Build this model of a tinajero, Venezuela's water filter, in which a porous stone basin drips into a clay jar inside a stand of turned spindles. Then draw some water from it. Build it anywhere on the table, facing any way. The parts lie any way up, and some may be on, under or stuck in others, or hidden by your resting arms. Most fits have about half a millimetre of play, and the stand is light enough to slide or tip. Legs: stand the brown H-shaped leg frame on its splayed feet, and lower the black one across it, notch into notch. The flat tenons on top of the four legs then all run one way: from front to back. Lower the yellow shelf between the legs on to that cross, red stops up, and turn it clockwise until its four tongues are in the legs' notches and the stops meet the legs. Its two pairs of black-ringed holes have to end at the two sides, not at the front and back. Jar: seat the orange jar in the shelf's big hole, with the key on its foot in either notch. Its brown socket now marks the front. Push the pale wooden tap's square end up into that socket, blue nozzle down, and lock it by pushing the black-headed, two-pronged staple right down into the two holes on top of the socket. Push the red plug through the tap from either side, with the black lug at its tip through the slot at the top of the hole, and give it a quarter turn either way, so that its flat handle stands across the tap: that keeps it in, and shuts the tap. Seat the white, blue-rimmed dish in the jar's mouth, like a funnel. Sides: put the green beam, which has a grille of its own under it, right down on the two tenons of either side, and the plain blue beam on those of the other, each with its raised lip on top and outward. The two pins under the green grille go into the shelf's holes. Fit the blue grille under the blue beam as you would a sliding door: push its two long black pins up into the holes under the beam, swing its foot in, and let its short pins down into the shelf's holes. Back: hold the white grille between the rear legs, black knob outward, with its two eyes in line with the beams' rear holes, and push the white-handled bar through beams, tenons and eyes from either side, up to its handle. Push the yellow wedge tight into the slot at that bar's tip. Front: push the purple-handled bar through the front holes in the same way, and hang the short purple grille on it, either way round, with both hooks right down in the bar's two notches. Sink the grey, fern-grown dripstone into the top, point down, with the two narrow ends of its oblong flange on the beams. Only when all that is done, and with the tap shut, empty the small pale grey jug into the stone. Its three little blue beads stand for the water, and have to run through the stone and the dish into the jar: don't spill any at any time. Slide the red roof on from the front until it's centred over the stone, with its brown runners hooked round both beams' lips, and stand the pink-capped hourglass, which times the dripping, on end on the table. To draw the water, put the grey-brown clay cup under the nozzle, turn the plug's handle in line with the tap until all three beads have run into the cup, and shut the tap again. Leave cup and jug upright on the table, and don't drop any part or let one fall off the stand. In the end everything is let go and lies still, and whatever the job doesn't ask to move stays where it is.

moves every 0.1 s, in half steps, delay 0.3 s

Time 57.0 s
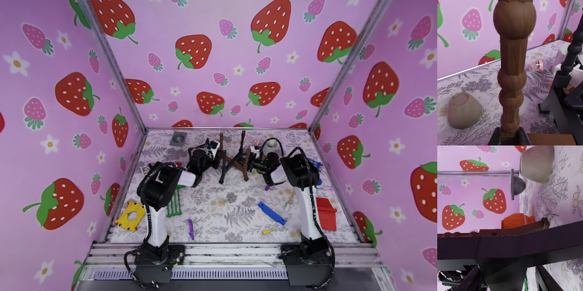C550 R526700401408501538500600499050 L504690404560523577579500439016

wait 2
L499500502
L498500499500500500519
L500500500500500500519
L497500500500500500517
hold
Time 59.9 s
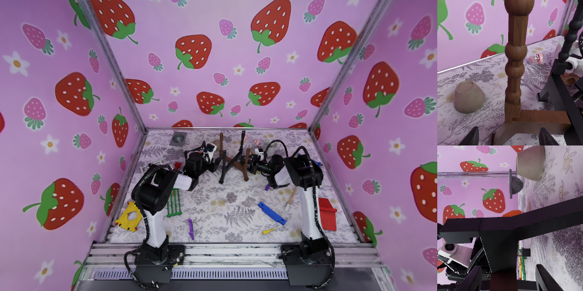C550 R533702397408502539501600497050 L497689398558525577580499440055

R532494484493500492500 L431512469489492519500
R537502483490502490500 L416520466484490525500
R542500486488502489500 L410518466483488527500
R544500490489502487500 L413522466481490529500
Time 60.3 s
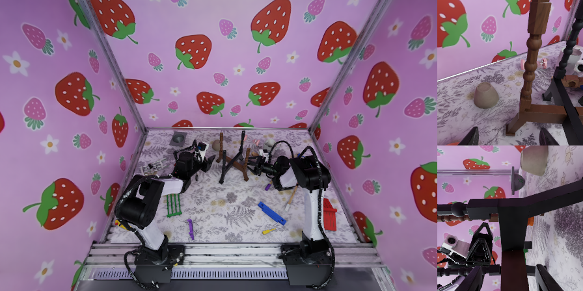C550 R538698393408503539502600498050 L487683394554527580583502444055

R546502492488502486500 L414536464479490529500
R532510491488502489500 L441540469481494523500
R537506490488502486500 L442540465478496523500
R544502490486504482500 L436536463478494523500
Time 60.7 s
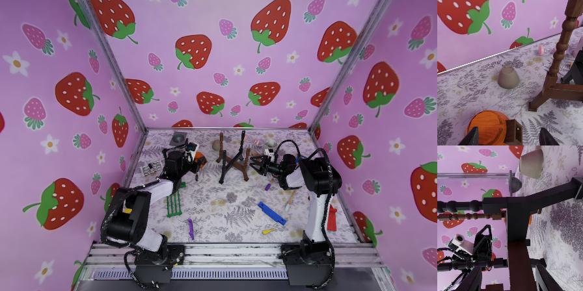C550 R545694392410508542507600497050 L472682391543537582587508451055

R560490492487506481500 L418530460477492525500
R567480490491508476500 L415524457475492527500
R565482486491508471500 L420526451473494527500
R562480486491506468500 L422522450473494527500
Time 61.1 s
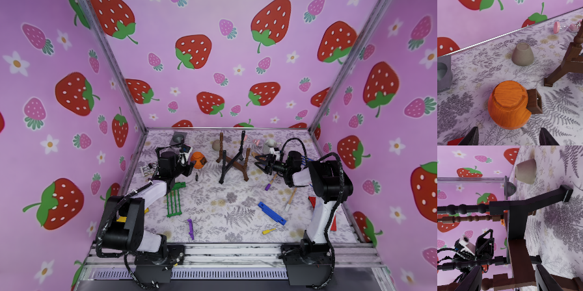C550 R552691392412515546515599495050 L461686387534549580589511455055

R559480484494506468500 L423516446472496524500
R554484480492506467500 L423512443472496524500
R550488472492506467500 L423514439471496523500
R534500478491504476500 L453510453477500518500
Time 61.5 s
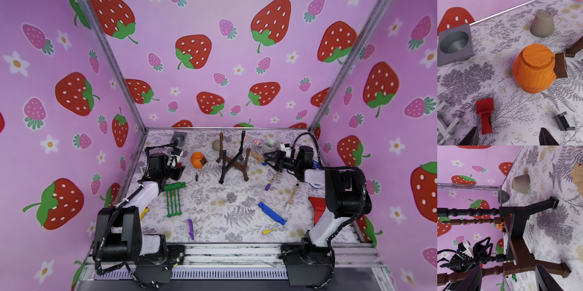C550 R562683391418526551528596497050 L447690381523563574590515459055

R531498478492502474500 L455510447477500515500
R531496475493500472500 L451508442474500515500
R537484473495502469500 L435506433471496516500
R530484480498500476500 L456502448478498513500
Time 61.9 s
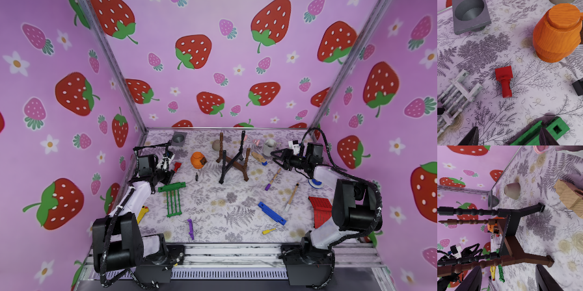C550 R568680388423537553541591497050 L438692374516573566590517460055

R528486476496500475500 L462504440476500512500
R526490472496498472500 L459508430472500511500
R532486467495498469500 L446506421469498512500
R533478465498496466500 L446506415466498512500
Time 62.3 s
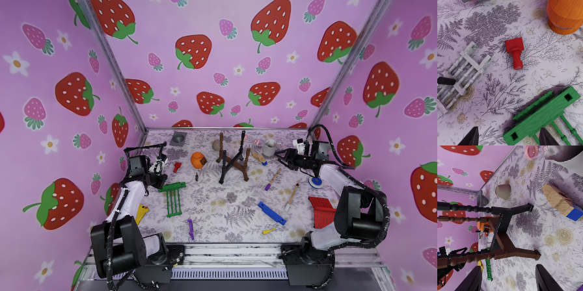C550 R573676385429545554553585499050 L429693366510581558591517461055

R532480464499496464500 L453508408463500510500
R528488461496494465500 L460510409461500509500
R529492457494494464500 L463512406460500508500
R531492458494494464500 L464516404459500505500
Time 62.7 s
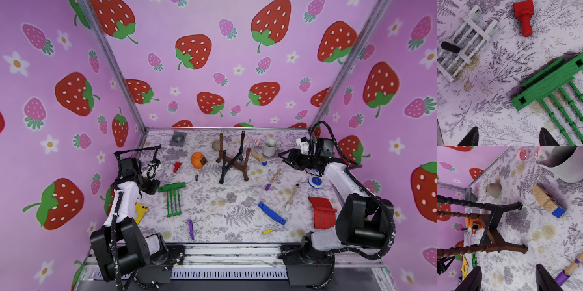C550 R577672381437555555566575501050 L420694355503589546592515464055

R530492460495494466500 L468516409460500503500
R530490460493492465500 L469522407459502502500
R530490460493490465500 L472530407456502500500
R528492461492492467500 L477532413458502499500
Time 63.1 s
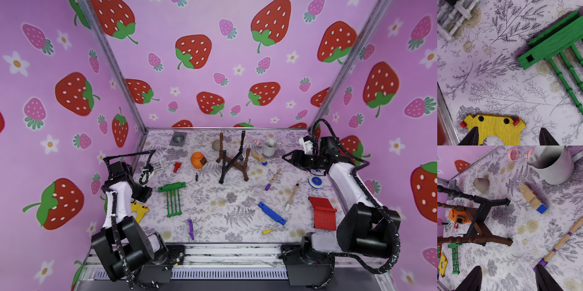C550 R581670376446564554578562505050 L412695343499595530593512466055

R528492456493488462500 L477538416460504498500
R529494454492488460500 L478542422462504497500
R523494462494490468500 L486540435470504497500
R524494463493488465500 L496544445475506497500
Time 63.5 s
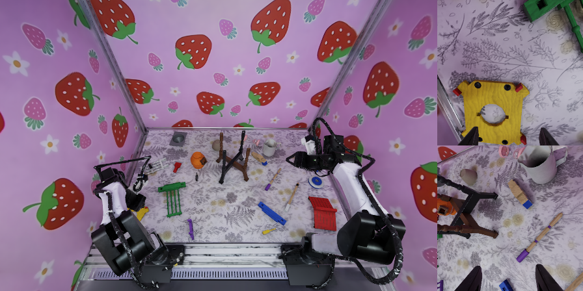C550 R585668372455572552588548509050 L406699332497599514594507467055

R528496461491486461500 L500544456481506496500
R523496469493488470500 L502536467485506497500
R524496468492488467500 L505524476488506496500
R523498469492486467500 L507514483492506497500
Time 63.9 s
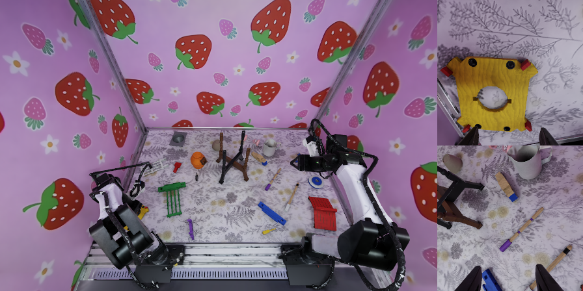C550 R589667368467579551594531514050 L403704325497600504594504467055

R519498474491488471500 L510510483492504494500
R518500479493490472500 L511510481492504494500
R517504480492490474500 L513510482492504494500
R515506483491492478500 L513510482492502494500
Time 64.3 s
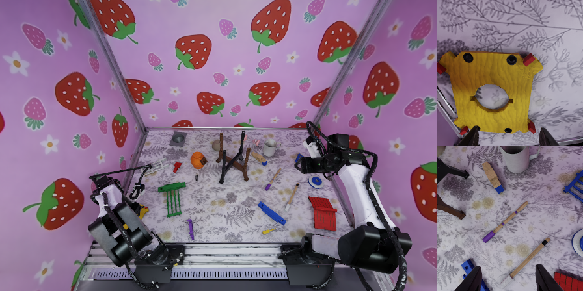C550 R593666365477584549597515519050 L402706325496600503594505466055

R511510486492494484500 L511508486494502495500
R508512489492496487500 L507504490495500496500
R504516491493496490500 L505502494
R502518491493496492500
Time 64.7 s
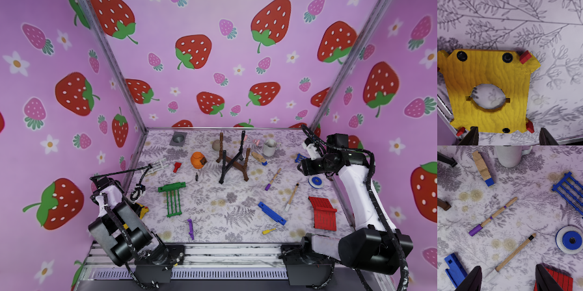C550 R595667364485587547597504523050 L403707323498600500594502465055

R499518492494498495500
R499514492494498498500
R498508493
R498506493
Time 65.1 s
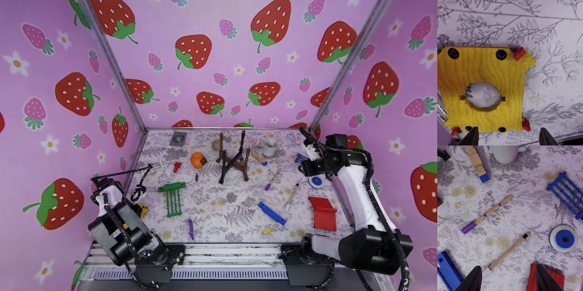C550 R596668363488588547597500525050 L403707322499600499593501465055

R498508493494500501500
R498508493494500501500
R498508493494500501500
R498508493494500501500
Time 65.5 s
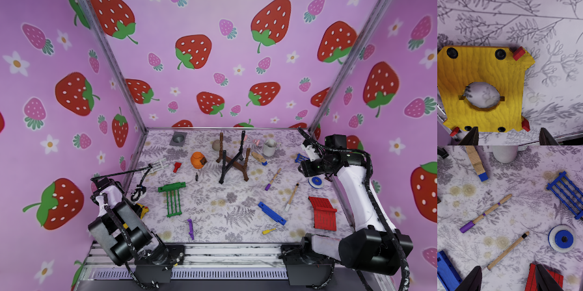C550 R596669363488588547597499525050 L403708322499600499594501465055

R498508493494500501500
R498506493
R498506496
R500504497
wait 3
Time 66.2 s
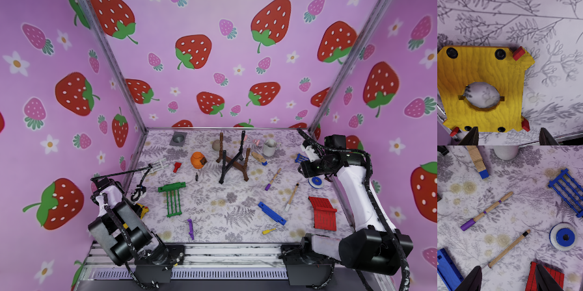C550 R596669362488588545597500526050 L403708322499600499594501465055

hold
L502510504
L505520506501502498500
L506530509
L502534514
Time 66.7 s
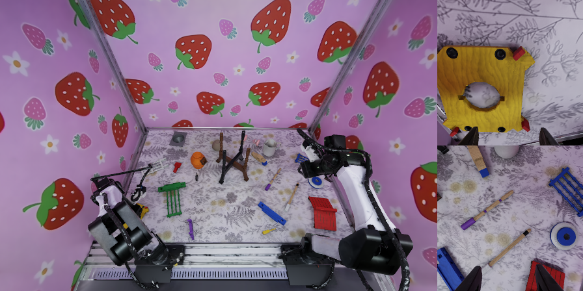C550 R596669362488589545597500526050 L404708322499600499594501465055

L498524516
L495522516
L497520515
L499522512
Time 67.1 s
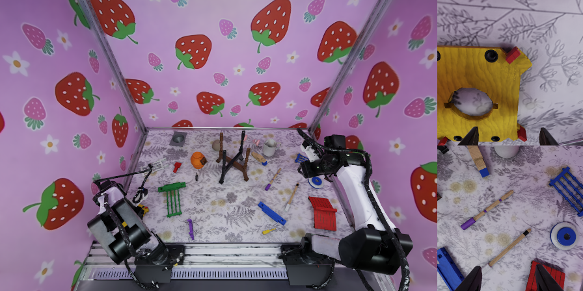C550 R596669362488589545597500526050 L405713321500600497594499465055

L499518512
L498516513
L498516513
L499520512
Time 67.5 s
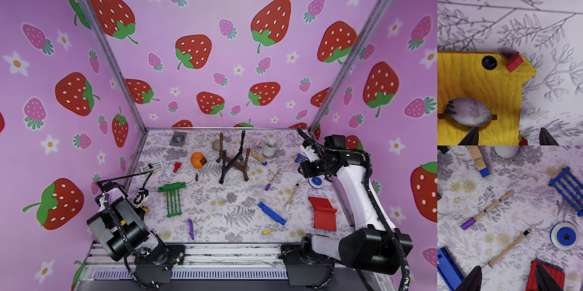C550 R596669362488589545597500526050 L405715321500600498594499465055

L499518512
L499512512
L497506510
L499504512
